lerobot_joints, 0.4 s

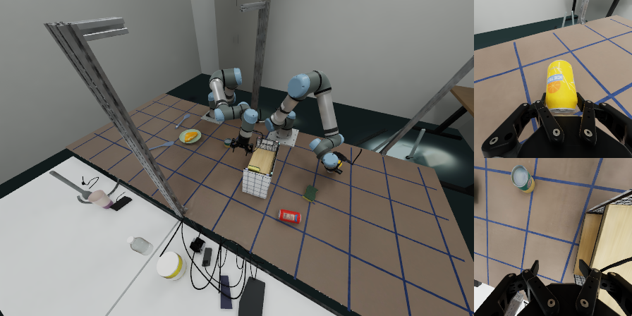R joints 130 -47 54 -97 -103 -155, 550 185 184, 12 -14 -98, -24 96 -17, 88. L joints -38 -114 -115 -52 129 -108, 265 802 63, -64 28 -72, 41 91 0, 67. Camera 1221 500 955, -60 -30 -74, -45 89 1
{"right_j1.pos": 129.9, "right_j2.pos": -46.9, "right_j3.pos": 54.1, "right_j4.pos": -97.0, "right_j5.pos": -102.7, "right_j6.pos": -154.6, "right_grip.pos": 100, "left_j1.pos": -38.3, "left_j2.pos": -114.3, "left_j3.pos": -114.6, "left_j4.pos": -51.9, "left_j5.pos": 129.5, "left_j6.pos": -107.7, "left_grip.pos": 76}

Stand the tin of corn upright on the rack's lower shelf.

{"right_j1.pos": 118.8, "right_j2.pos": -40.7, "right_j3.pos": 57.8, "right_j4.pos": -73.5, "right_j5.pos": -88.9, "right_j6.pos": -163.4, "right_grip.pos": 100, "left_j1.pos": -38.3, "left_j2.pos": -114.3, "left_j3.pos": -114.6, "left_j4.pos": -51.9, "left_j5.pos": 129.5, "left_j6.pos": -107.7, "left_grip.pos": 30}
